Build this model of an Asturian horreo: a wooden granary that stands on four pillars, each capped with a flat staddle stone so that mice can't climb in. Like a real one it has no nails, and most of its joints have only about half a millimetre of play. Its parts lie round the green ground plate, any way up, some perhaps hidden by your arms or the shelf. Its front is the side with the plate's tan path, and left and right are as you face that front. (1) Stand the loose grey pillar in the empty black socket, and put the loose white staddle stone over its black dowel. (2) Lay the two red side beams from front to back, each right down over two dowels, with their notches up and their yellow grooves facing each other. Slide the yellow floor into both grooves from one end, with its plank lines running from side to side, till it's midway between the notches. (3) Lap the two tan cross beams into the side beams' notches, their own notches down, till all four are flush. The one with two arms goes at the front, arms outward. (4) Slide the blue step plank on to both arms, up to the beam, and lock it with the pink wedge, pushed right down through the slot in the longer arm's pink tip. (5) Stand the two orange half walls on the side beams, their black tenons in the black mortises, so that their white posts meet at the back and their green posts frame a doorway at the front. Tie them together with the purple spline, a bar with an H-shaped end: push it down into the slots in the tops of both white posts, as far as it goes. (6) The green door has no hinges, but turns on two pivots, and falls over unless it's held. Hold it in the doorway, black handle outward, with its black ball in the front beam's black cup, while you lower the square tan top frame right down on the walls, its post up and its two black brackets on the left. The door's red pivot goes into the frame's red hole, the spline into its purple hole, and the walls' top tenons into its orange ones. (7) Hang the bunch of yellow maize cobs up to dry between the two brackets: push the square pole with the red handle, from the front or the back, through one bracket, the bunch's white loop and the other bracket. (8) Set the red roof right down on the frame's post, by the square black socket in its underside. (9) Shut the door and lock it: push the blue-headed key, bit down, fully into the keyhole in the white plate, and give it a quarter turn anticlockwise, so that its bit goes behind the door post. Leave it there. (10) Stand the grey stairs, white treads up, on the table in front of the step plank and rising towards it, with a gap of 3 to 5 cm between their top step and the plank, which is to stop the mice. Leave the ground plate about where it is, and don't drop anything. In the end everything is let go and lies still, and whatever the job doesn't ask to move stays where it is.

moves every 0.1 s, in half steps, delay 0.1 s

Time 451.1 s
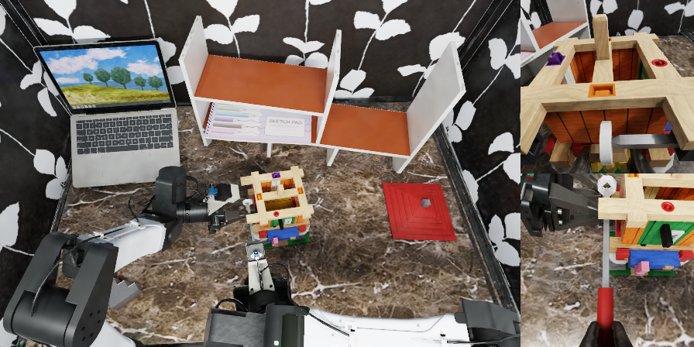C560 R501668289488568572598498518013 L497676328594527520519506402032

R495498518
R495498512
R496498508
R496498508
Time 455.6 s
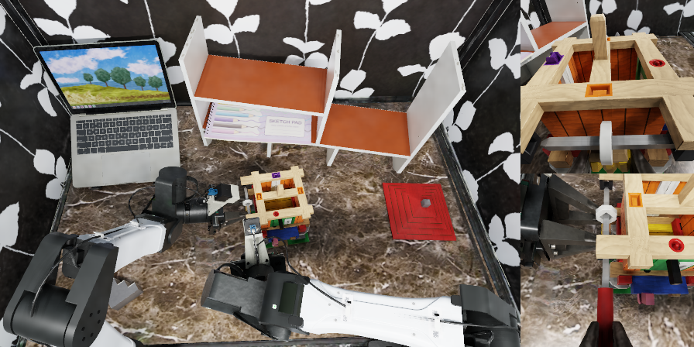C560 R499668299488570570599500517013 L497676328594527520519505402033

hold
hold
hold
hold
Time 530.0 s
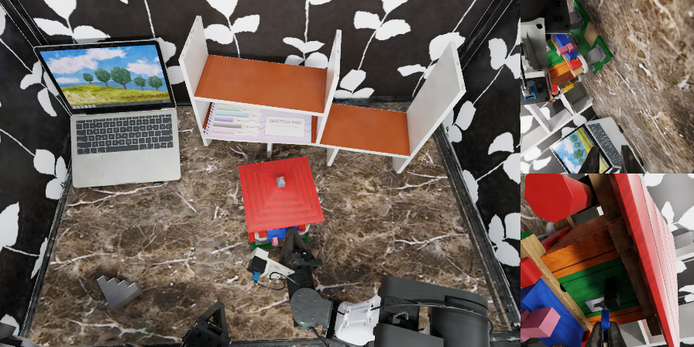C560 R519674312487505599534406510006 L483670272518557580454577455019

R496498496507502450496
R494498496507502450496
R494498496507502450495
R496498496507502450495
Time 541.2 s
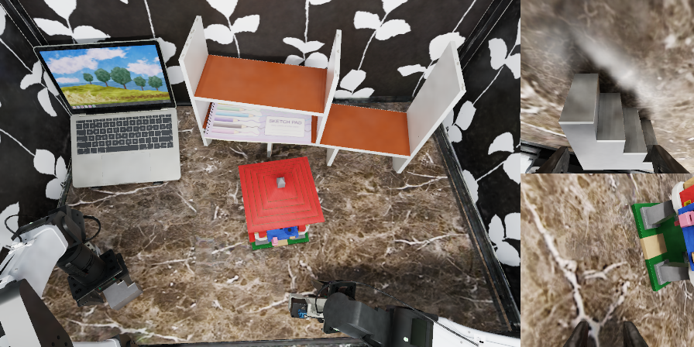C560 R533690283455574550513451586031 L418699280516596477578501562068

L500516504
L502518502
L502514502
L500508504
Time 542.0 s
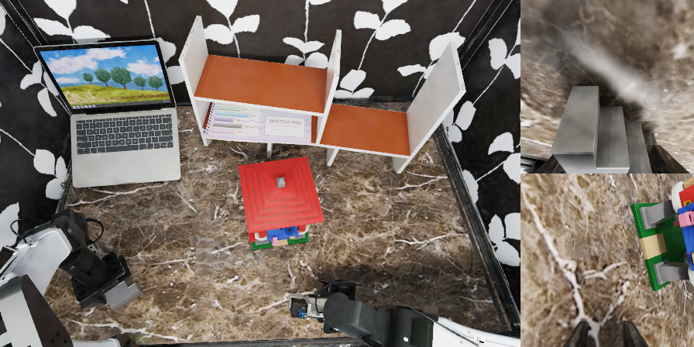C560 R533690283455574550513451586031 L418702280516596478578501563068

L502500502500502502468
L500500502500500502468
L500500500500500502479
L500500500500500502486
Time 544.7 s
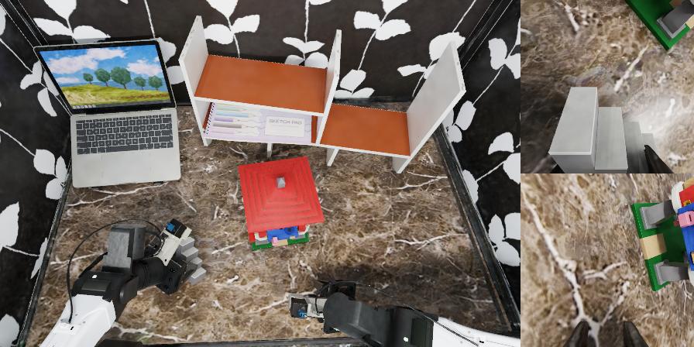C560 R533690283455574550513451586031 L465692299551577538577480439051

L650418504588590469490
L647422490578584464490
L643428478568578462490
L631440489554562463490
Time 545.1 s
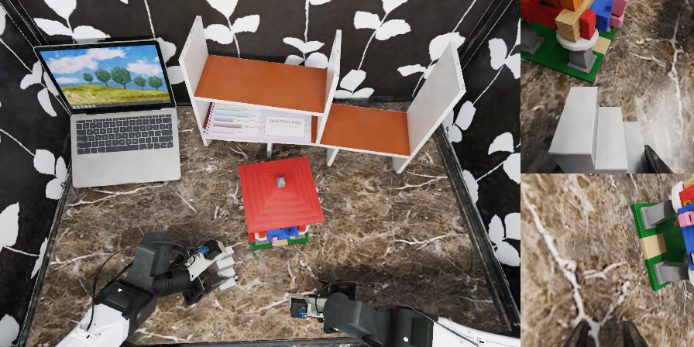C560 R533690283455574550513451586031 L486690292574561528541492409051

L618444504544546462490
L599444527538526462490
L588440541534514462490
L580436546532508460490
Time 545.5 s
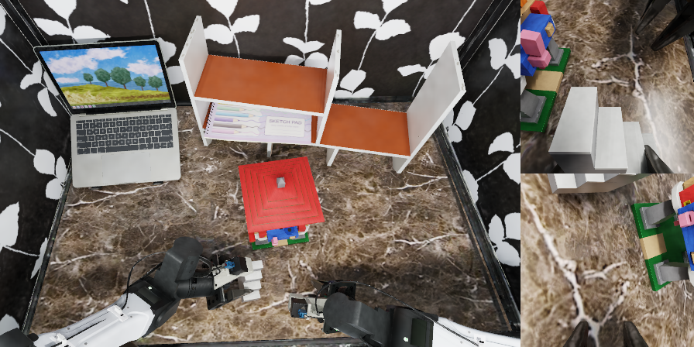C560 R533690283455574550514451586031 L500692290583553518524495403051

L578436548532506460490
L576436546532504458490
L576432544532504458490
L574428540532502456490
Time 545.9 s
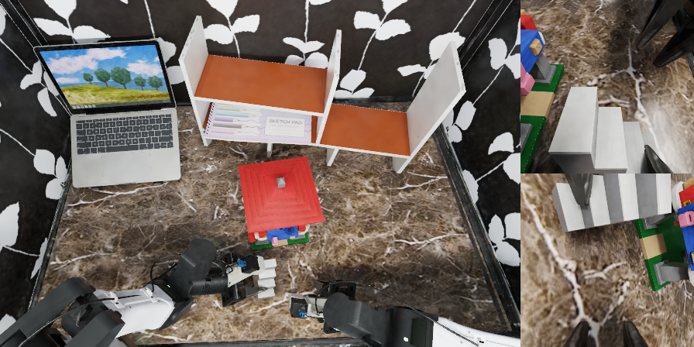C560 R533690283455574550514451586031 L508695291588546516521494402051

L572426540533500454490
L566436532528502455490
L561446523526502459490
L549458525524504467490
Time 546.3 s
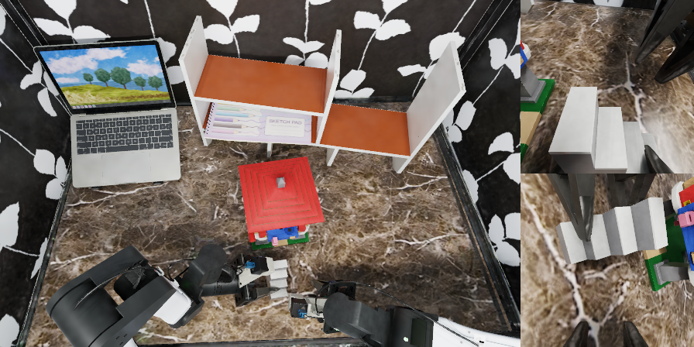C560 R533690283455574550514451586031 L515697291592537516519493402051

L537470528519504477490
L524480535515500483490
L516490533513500489490
L513488525511500491490
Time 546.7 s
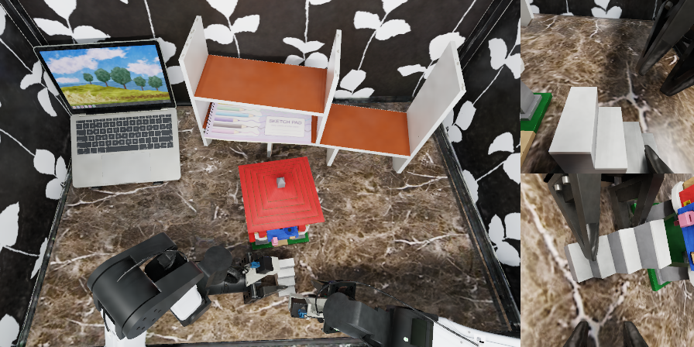C560 R533690283455574550514451586031 L519697293594531516518496402051

L507488520508500492490
L503488518506500494490
L503488516506500494490
L503488516506500494490
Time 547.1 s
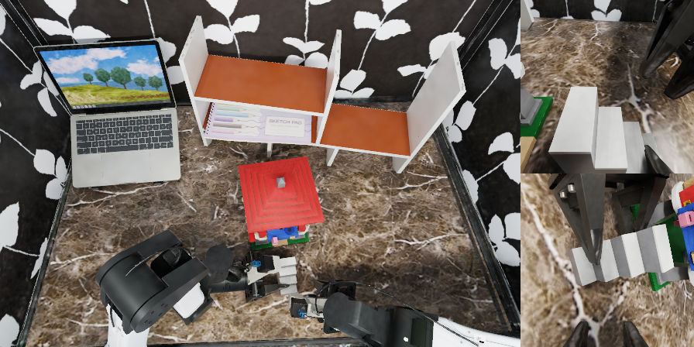C560 R533690283455574550514451586031 L520697294594530515517496402051

L503488516506500494490
L503488516506498494490
L503488510506498496490
L504488506506500496490
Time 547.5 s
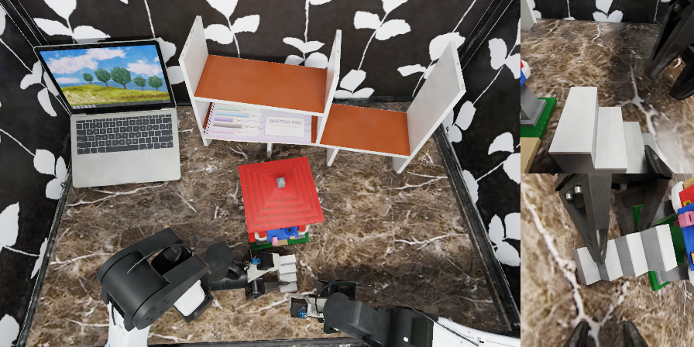C560 R533690283455574550514451586031 L520697295594529516518496402051

L504488506506500496490
L504488506506500496490
L504488504506500496490
L504490502506500496490
L504490502
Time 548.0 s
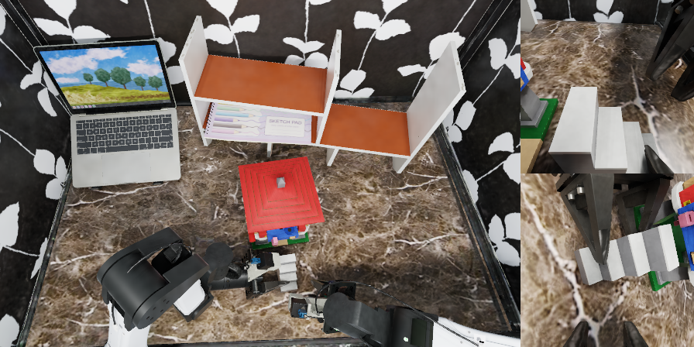C560 R533690283455574550514451586031 L520697295594528516518497402051

L502492502
L502496500
hold
hold
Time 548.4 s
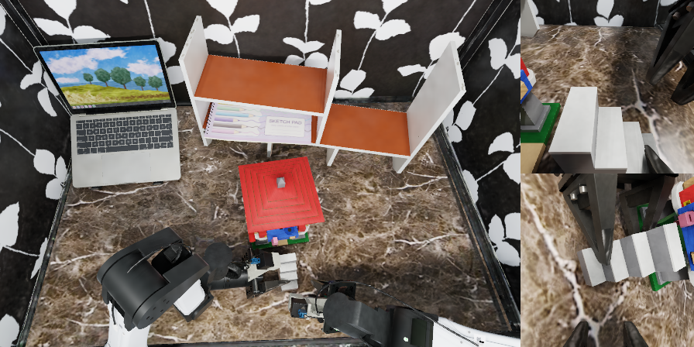C560 R533690283455574550514451586031 L520696296595527517518498402051

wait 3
L500506498
L500510498498500502490
L500514498
L500512498496502500490
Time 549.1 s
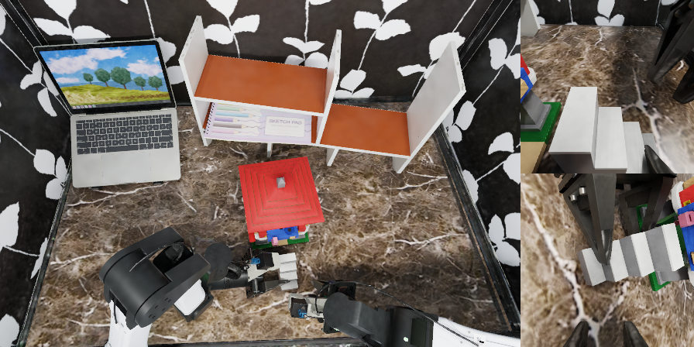C560 R533690283455574550514451586031 L520697296595528517518498402051

L502508498
L502504496
L500504494
L498504494
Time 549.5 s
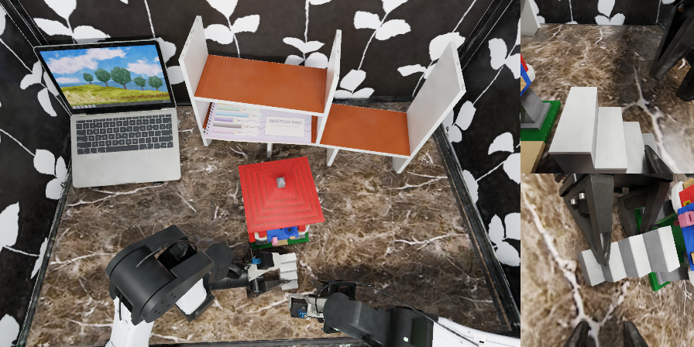C560 R533690283455574550514451586031 L520698296595527517518499402051

L498504494
L500504492
L500504492
L500504494
L498504496
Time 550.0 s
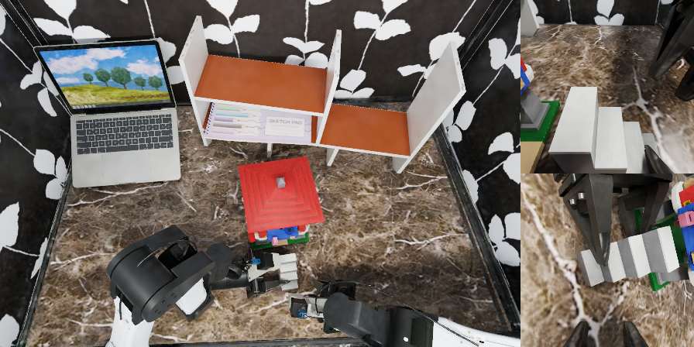C560 R533690283455574550514451586031 L520698296595527516518498402051

L498504496
L498502496
L500502498
hold
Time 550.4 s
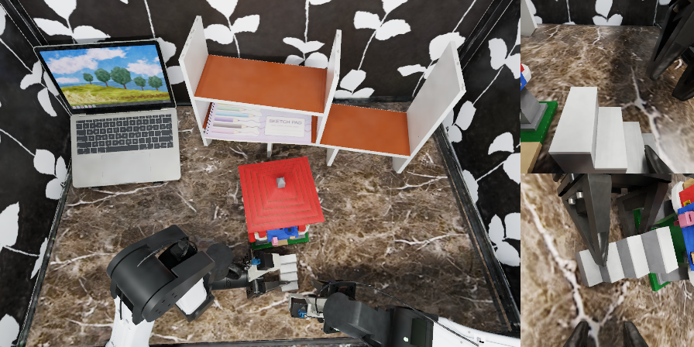C560 R533690283455574550514451586031 L520698295595527516517498401051

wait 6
L500502500500500502514
L500500500500500500514
L500500500500500500512
hold
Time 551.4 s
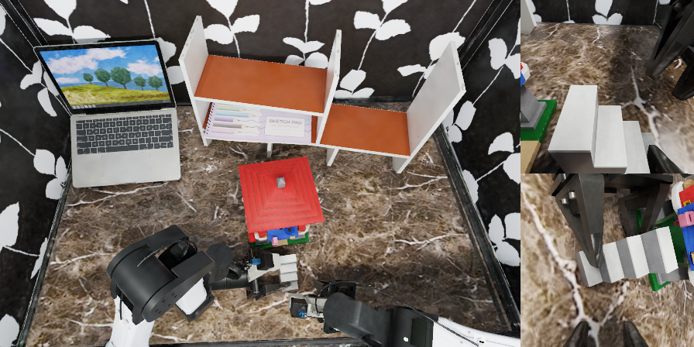C560 R533690283455574550514451586031 L520698295595527515517497401063

hold
hold
R536498504484516491500 L473500489498504504500
R572494506471532480500 L447500475493508510500
R599458523459556484500 L424500470489504517500
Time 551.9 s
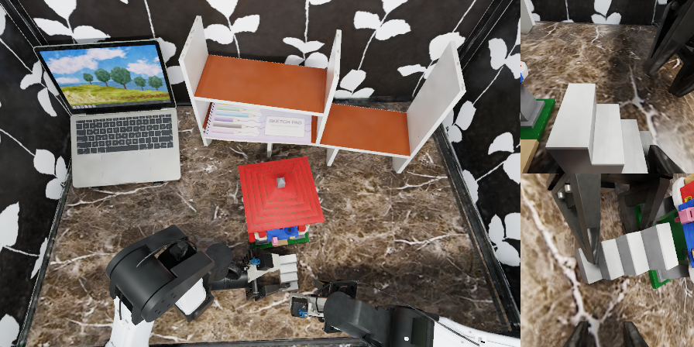C560 R536688284460577550518453587031 L517698294595529514516495401063

R611432530450574491500 L419500474487502523500
R618416534448586499500 L435506476486500529500
R621414529448590505500 L447516475486500533500
R623420519447592511500 L452522463484502537500
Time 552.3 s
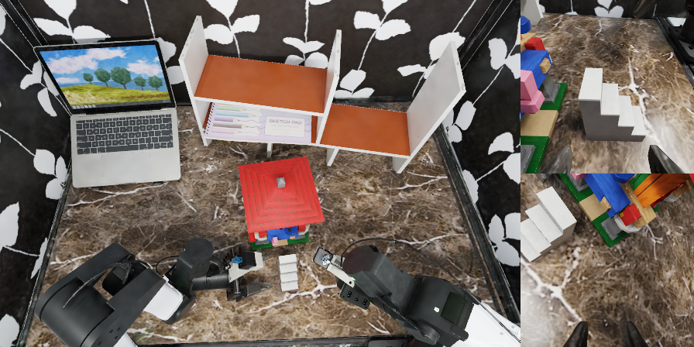C560 R550670297478584550557469576031 L508692293592536515518495402063

R621424513447594517500 L448526459482502539500
R616428506451592521500 L442522459482500539500
R608428506457590526500 L440520457482498537500
R590442501467574526500 L434510468476488537500
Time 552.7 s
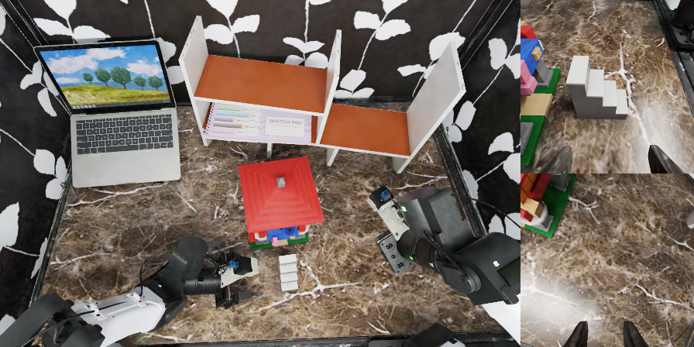C560 R571652306494590544592488538031 L502691288587548512518493402063

R572456500473562523500 L427504480472478537500
R550474497481544519500 L415486517464454538500
R538480502487532515500 L404476543456436540500
R520494497491518512500 L385464556450420543500
